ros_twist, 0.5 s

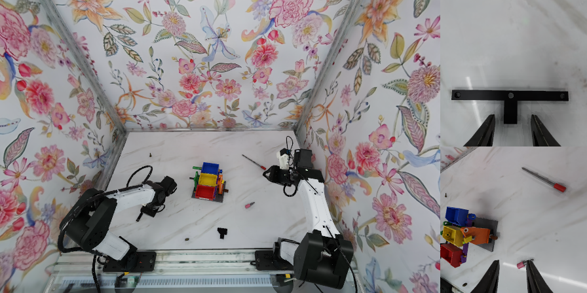R 300 -277 189, 50 43 -75, 0 -86 -50, 31. L 227 277 26, 18 47 -86, 95 -31 3, 41. Camera -120 -61 901, 64 0 -77, -1 -100 0

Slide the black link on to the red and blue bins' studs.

right_twist: {linear: {x: 0.000, y: 0.000, z: 0.000}, angular: {x: 0.00, y: 0.00, z: 0.00}}
right_gripper: {position: 0.031}
left_twist: {linear: {x: 0.000, y: 0.001, z: -0.002}, angular: {x: -0.01, y: 0.00, z: 0.00}}
left_gripper: {position: 0.042}
